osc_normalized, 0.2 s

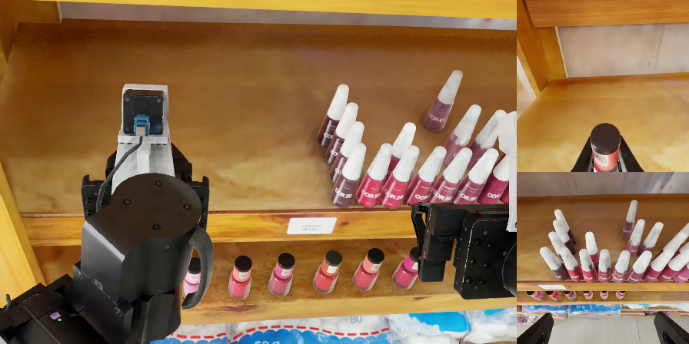R 276 -270 307, 84 2 -53, 1 -100 -1, 95. L 374 14 292, 99 -1 -11, -1 -100 -2, 21. Camera 0 -7 704, 63 -15 -77, -10 -99 11

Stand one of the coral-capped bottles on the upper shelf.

[0.000, 0.000, 0.000, 0.000, 0.000, 0.000, -1.00, 0.005, 0.005, -0.035, 0.004, 0.005, -0.001, 0.68]
